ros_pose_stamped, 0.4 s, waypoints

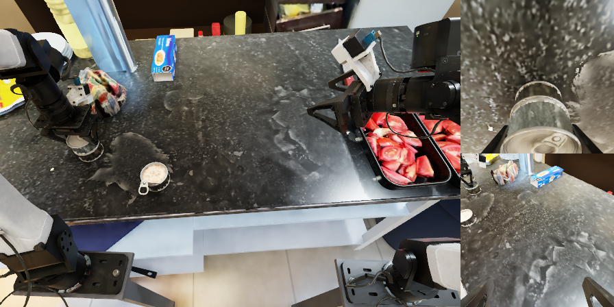R 308 -174 197, 49 70 -52, 82 -58 -2, 93. L 294 384 53, -2 0 -100, -1 -100 0, 64. Camera -80 -1 562, 56 3 -83, 3 -100 -1
right_pose: {position: {x: 0.3079, y: -0.1741, z: 0.1967}, orientation: {x: -0.775, y: -0.397, z: -0.434, w: 0.232}}
right_gripper: {position: 0.0934}
left_pose: {position: {x: 0.2937, y: 0.3842, z: 0.0526}, orientation: {x: 1.000, y: -0.004, z: -0.012, w: 0.002}}
left_gripper: {position: 0.0638}

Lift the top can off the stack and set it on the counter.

right_pose: {position: {x: 0.3079, y: -0.1742, z: 0.1967}, orientation: {x: -0.775, y: -0.397, z: -0.434, w: 0.232}}
right_gripper: {position: 0.0943}
left_pose: {position: {x: 0.3040, y: 0.3594, z: 0.0855}, orientation: {x: 1.000, y: 0.016, z: -0.010, w: 0.004}}
left_gripper: {position: 0.0226}
